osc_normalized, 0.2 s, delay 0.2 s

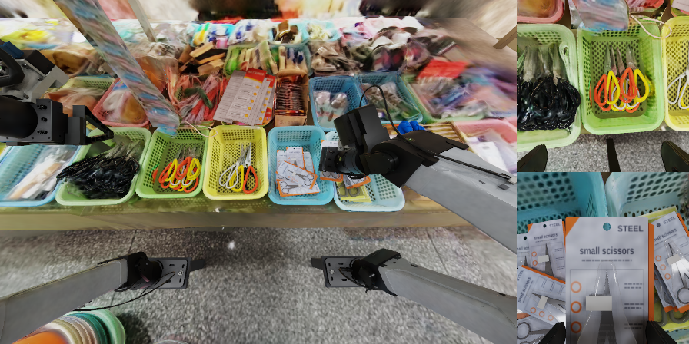R 301 -242 162, 49 -10 -86, -18 -98 1, 63. L 277 353 328, 47 -2 -88, -2 -100 2, 92. Camera 54 -11 575, 46 0 -89, -1 -100 -1

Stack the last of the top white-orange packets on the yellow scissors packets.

[0.036, -0.181, -0.019, -0.021, 0.001, 0.105, -0.22, 0.000, 0.000, 0.000, 0.000, 0.000, 0.000, -1.00]
